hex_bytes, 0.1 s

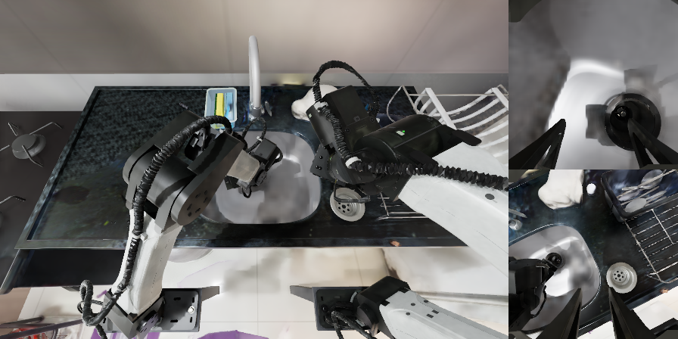R 179 403 219, 22 87 45, 91 -1 -42, 37. L -45 654 329, -25 85 47, 93 7 37, 86. Camera 559, 0 89 46, 100 -1 0

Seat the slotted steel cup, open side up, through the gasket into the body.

80080080080080080098585772573B87E853740152
